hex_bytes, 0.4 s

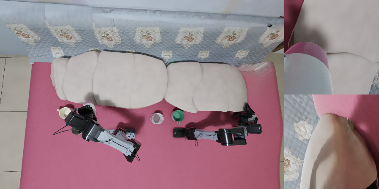R 851 1103 84, 22 29 93, -11 96 -27, 92. L -239 922 65, -24 77 58, -24 -63 74, 6. Camera 1220, 9 98 15, 100 -9 0

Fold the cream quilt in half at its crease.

7A97FC8288148047FE0008CF60479D9927D48A7FFF
